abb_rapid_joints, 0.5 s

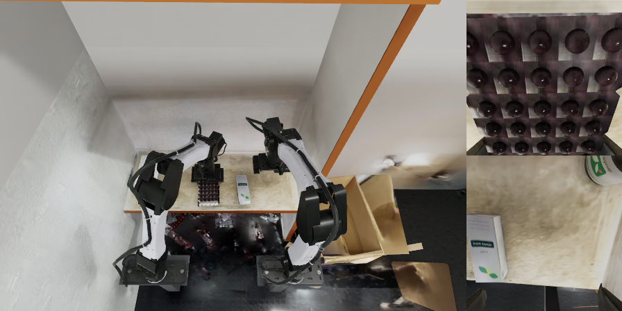R joints 12 94 78 -65 2 8, 326 -163 510, 18 1 -98, 8 -100 1, 91. L joints -25 117 83 -58 1 -27, 334 74 395, -3 1 -100, 4 -100 -2, 79. Camera -159 -25 1310, 57 0 -82, 1 -100 1
T_ROB_R: MoveAbsJ [12.3,93.6,78.4,-64.6,2.2,7.6], vmax, fine, tool0;
T_ROB_R: g_MoveTo 90.9;
T_ROB_L: MoveAbsJ [-25.1,117.4,83.4,-58.3,0.7,-27.4], vmax, fine, tool0;
T_ROB_L: g_MoveTo 79.1;

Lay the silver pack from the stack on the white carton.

T_ROB_R: g_MoveTo 91.7;
T_ROB_L: MoveAbsJ [-25.3,117.4,83.3,-58.1,0.7,-27.5], vmax, fine, tool0;
T_ROB_L: g_MoveTo 91.8;
